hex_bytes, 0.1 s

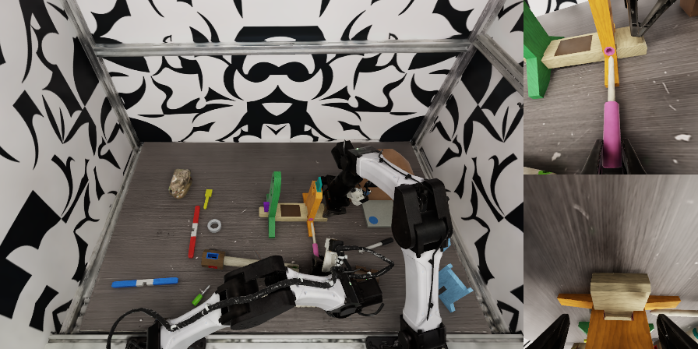R 205 827 548, -33 95 2, 3 3 -100, 79. L 166 857 369, -15 49 86, 97 25 2, 15. Camera 882, 0 78 63, 100 0 0

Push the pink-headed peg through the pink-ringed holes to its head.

80080983C7EB7FA7FA1F5800800800800800800FFF
